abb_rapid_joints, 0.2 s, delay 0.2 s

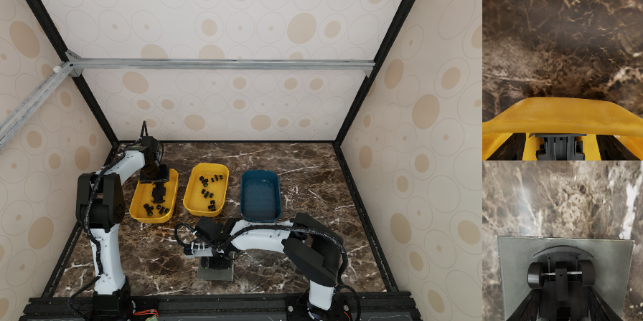R joints 63 105 63 -34 -7 -27, 150 32 18, 0 27 -96, 100 0 0, 49. L joints -2 126 99 -48 -2 -7, 484 291 33, 25 1 -97, 10 -100 1, 70. Camera -116 -44 866, 65 -2 -76, -2 -100 2
T_ROB_R: MoveAbsJ [63.0,104.9,62.8,-34.3,-6.9,-26.6], vmax, fine, tool0;
T_ROB_R: g_MoveTo 49.1;
T_ROB_L: MoveAbsJ [-2.3,126.4,99.4,-48.1,-1.6,-7.3], vmax, fine, tool0;
T_ROB_L: g_MoveTo 69.7;

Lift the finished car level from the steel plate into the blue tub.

T_ROB_R: MoveAbsJ [62.8,100.7,69.1,-46.4,-6.2,-26.9], vmax, fine, tool0;
T_ROB_R: g_MoveTo 44.3;
T_ROB_L: g_MoveTo 69.2;
